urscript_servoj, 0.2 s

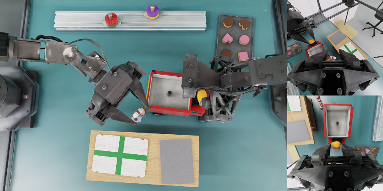R joints 4 -12 36 -2 49 10, -14 -136 134, 3 29 -96, 100 -10 0, 36. L joints 5 -4 30 -64 37 87, -74 25 206, -49 -64 -59, -79 61 0, 41. Camera -167 -9 796, 23 4 -97, 1 -100 -4
servoj([0.0682, -0.2066, 0.6258, -0.0374, 0.8601, 0.1797]) # right
rq_move(132) # right
servoj([0.0850, -0.0735, 0.5151, -1.1110, 0.6528, 1.5195]) # left
rq_move(114) # left

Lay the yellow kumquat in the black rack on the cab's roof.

servoj([0.0538, -0.1908, 0.6304, -0.0359, 0.8270, 0.2026]) # right
rq_move(170) # right
rq_move(118) # left
